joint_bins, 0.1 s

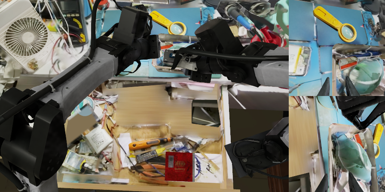R joints 24 75 38 -13 -4 -43, 304 -162 79, 55 32 -77, 81 -44 40, 31. L joints -44 124 94 -21 5 -24, 396 -92 80, 41 -50 -76, -44 -84 32, 24. Camera -3 5 700, 37 -3 -93, -30 -95 -9

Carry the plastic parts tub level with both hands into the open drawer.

129 129 128 128 129 128 84 128 129 128 128 128 128 70
